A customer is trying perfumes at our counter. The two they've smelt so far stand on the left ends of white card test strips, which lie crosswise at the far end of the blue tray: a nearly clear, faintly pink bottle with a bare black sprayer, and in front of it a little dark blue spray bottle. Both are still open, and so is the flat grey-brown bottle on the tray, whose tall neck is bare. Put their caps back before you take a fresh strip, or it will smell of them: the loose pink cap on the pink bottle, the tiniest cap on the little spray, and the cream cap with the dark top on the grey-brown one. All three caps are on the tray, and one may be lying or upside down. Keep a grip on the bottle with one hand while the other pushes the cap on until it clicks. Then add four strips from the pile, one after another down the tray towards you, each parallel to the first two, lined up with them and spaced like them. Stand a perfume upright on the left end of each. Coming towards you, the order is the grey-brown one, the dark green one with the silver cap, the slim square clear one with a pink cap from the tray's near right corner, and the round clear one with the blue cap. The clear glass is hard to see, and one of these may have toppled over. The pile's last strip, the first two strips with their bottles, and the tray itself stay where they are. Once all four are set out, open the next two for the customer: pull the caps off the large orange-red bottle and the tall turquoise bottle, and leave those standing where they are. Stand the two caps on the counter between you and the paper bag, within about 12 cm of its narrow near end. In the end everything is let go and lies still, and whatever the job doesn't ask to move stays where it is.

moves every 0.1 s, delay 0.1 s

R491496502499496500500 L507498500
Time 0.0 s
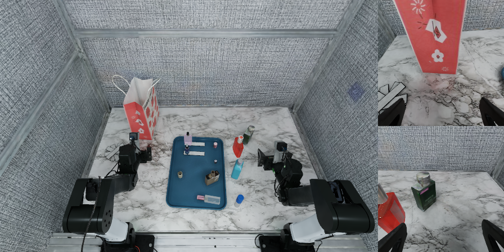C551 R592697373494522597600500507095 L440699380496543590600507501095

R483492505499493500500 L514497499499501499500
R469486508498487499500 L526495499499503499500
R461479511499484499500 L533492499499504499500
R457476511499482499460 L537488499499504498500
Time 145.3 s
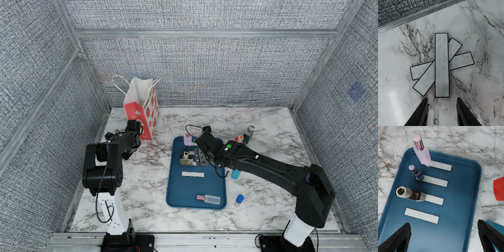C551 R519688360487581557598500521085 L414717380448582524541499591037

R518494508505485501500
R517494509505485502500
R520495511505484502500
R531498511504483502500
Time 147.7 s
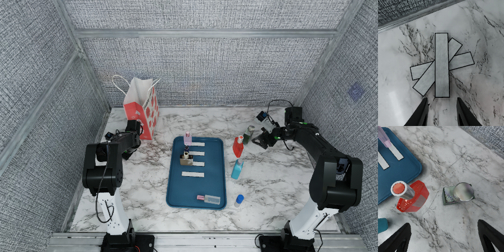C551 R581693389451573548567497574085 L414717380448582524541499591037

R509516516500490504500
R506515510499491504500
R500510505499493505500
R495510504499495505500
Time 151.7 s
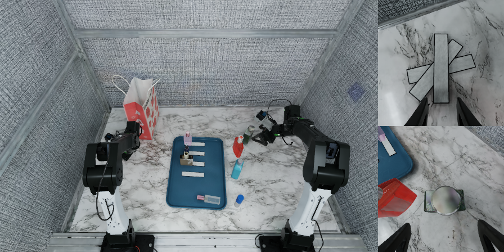C551 R583702397443570543560500580085 L413719381448582525540497592037

L500511500
L500506500
hold
hold
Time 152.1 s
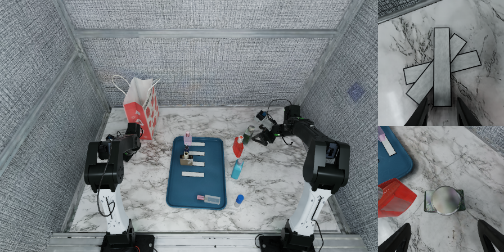C551 R583702397443570543560500580085 L413722381448582524541499591037

hold
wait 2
L500500500500500501495
L500500500500500501495
L500500500500500501494
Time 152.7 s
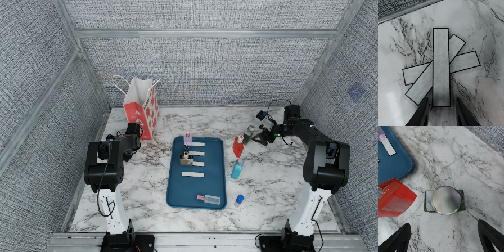C551 R583702397443570543560500580085 L413722381448582524541499591034

L500500500500500501494
L500500500500500501494
L500500500500500501494
L500500500500500501494
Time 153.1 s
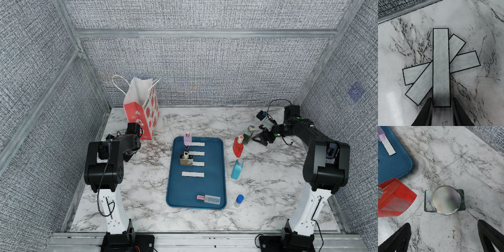C551 R583702397443570543560500580085 L413722381448582524541499591025

L500500500500500501494
L499500499500500500494
L499499499500500500495
L499500499500500500495
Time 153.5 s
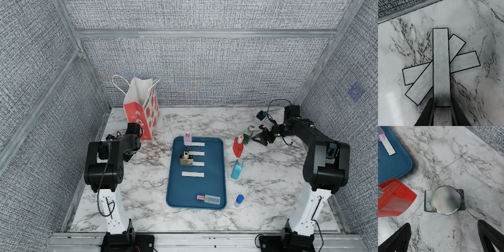C551 R583702397443570543560500580085 L413723381448582524541499591022

L500499500500500500507
hold
hold
hold
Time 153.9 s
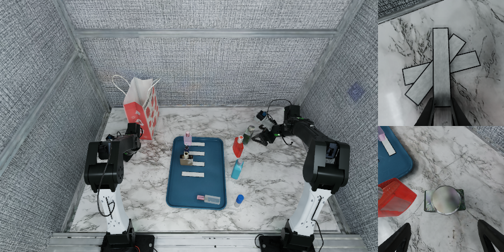C551 R583702397443570543560500580085 L413723381448582524541499591022

L500488500
L500477501
L505471499501505500500
L509466498501509499500
L516466500505517500500
L521473501506523499500
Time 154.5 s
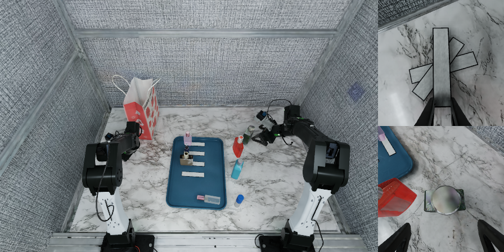C551 R583702397443570543560500580085 L413717380448582525545501590022

L527485497504527499500
L529489499504530498500
L529491498505531498500
L529490498505531498500
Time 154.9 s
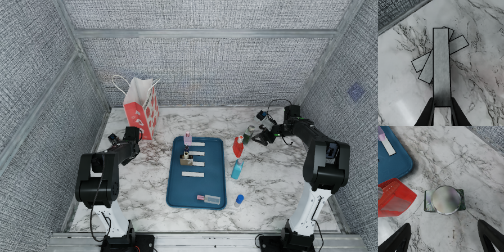C551 R583702397443570543560500580085 L418716374455582535564502577022

L529489499506531499500
L531488500506532498500
L531489499506532498500
L531489499506532498500
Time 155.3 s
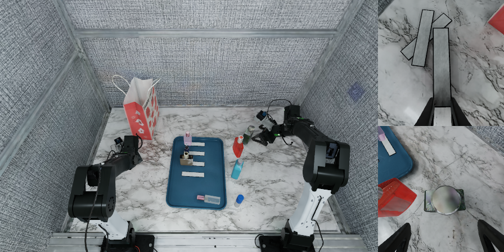C551 R583702397443570543560500580085 L425717368467583544583503556022

L531489498506532498500
L531490497506532498500
L531489496506532498500
L531489495506532497500
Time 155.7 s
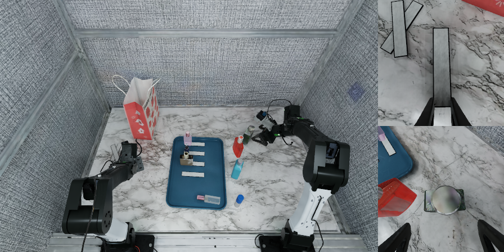C551 R583702397443570543560500580085 L431717363479584550594503535022

L531489493505532497500
L531490491504532497500
L531489490504532497500
L530490488503531497500
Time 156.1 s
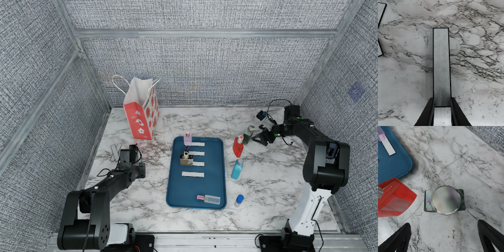C551 R583702397443570543560500580085 L439717358496584554600503503022

L528490487503530496500
L527491488503527496500
L524491490502523496500
L520492495503517496500
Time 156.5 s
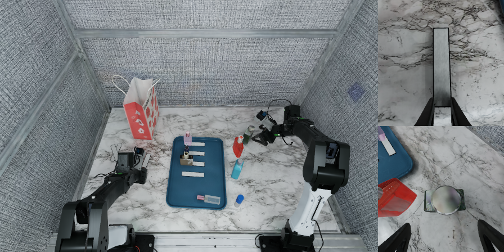C551 R583702397443570543560500580085 L445716353510584553598502478022

L518491497503515496500
L517490498503513496500
L517489497503513496500
L517488498504513496500
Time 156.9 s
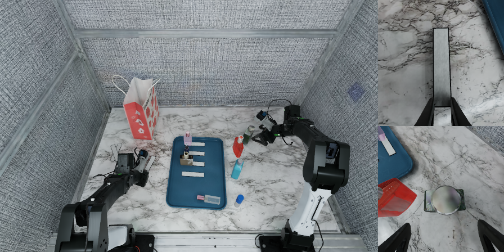C551 R583702397443570543560500580085 L448717351516585550594502466022

L517487498504513496500
L517487499504513495500
L514488501504510495500
L512488503504507495500
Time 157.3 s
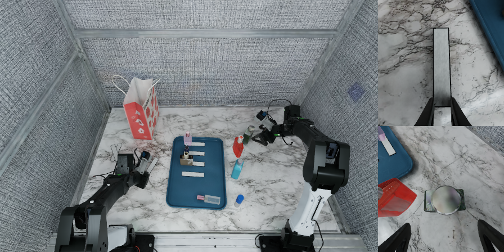C551 R583702397443570543560500580085 L450716349520585549591502459022

L510488504505505495500
L510488505505504496500
L509488505505504496500
L509488505504503496500
